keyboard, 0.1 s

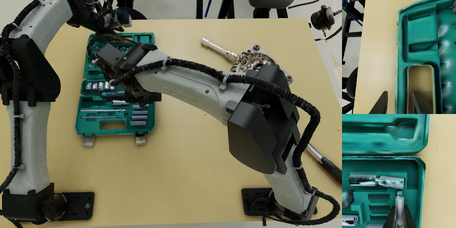R -75 525 251, -1 97 24, 100 0 4, 10. L -185 531 515, 56 78 29, 4 32 -95, 34. Camera 554, 1 94 34, 100 -1 0

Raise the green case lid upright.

R> z13 L> x5
